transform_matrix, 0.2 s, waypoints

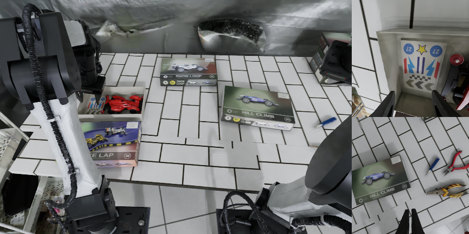R 271 -349 234, 43 -20 -88, -48 -88 -4, 4. L 376 329 49, -6 23 -97, 4 -97 -23, 50. Camera -107 3 549, 63 3 -77, 3 -100 -2
right matrix: 0.765 -0.477 0.433 0.271 -0.437 -0.878 -0.196 -0.349 0.474 -0.039 -0.880 0.234; gripper: 0.004
left matrix: 0.997 0.042 -0.059 0.376 0.055 -0.972 0.230 0.329 -0.048 -0.233 -0.971 0.049; gripper: 0.050

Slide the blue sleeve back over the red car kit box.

right matrix: 0.782 -0.435 0.446 0.265 -0.404 -0.899 -0.168 -0.313 0.474 -0.049 -0.879 0.223; gripper: 0.003
left matrix: 0.998 0.038 0.047 0.365 0.030 -0.985 0.169 0.332 0.052 -0.168 -0.984 0.091; gripper: 0.010
